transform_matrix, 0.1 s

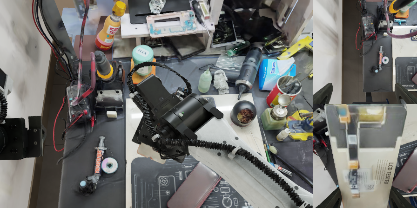R 300 2 169, 22 17 -96, -39 -89 -25, 70. L 279 268 303, 47 -2 -88, -2 -100 1, 94. Camera 61 17 811, 47 -2 -88, -5 -100 0
right matrix: 0.894 -0.388 0.222 0.300 -0.427 -0.888 0.169 0.002 0.132 -0.246 -0.960 0.169; gripper: 0.070
left matrix: 0.882 -0.017 0.471 0.279 -0.009 -1.000 -0.020 0.268 0.472 0.013 -0.882 0.303; gripper: 0.094

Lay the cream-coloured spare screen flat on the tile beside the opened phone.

right matrix: 0.948 -0.224 0.227 0.333 -0.264 -0.951 0.162 0.020 0.180 -0.214 -0.960 0.167; gripper: 0.059
